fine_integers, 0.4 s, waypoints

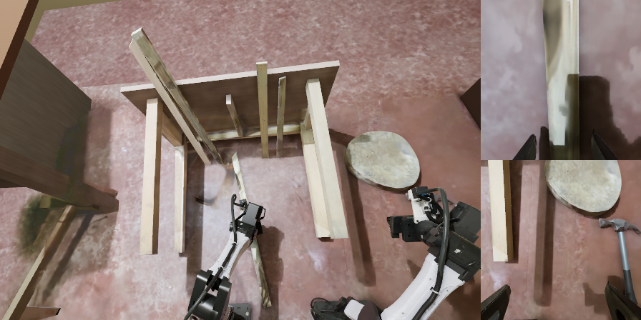R 272 -391 312, 48 -1 -87, 0 -100 1, 92. L 323 106 30, 24 5 -97, 17 -99 -1, 48. Camera 142 -3 1150, 40 11 -91, -3 -99 -14
27178,-39114,31225,30283,-17,7830,9180,32269,10579,3008,-30817,-2609,-3748,4772

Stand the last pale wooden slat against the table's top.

27185,-39116,31248,30276,-13,7844,9180,32214,10657,1540,-30808,-2466,-3674,4720
